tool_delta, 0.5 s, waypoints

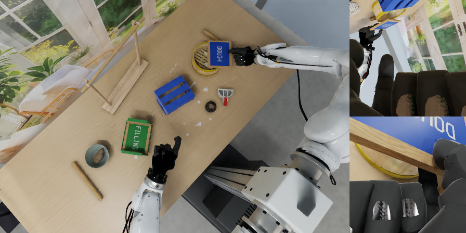R 284 1038 547, -87 -7 49, 7 -100 -3, 5, tips 4 -142 172, 6 -169 176, 3 -140 115, 13 -136 104, 23 -130 90. L 16 903 69, 49 71 50, -1 -57 82, 24, tips -26 135 182, -25 179 184, -9 137 114, 2 136 103, 13 133 91. Camera 1130, 1 98 20, 100 -1 0

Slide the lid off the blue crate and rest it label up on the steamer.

R500483499501501500495t500500500i500500500r500500500l500500500 L500500500500500500503t501500500i501499500
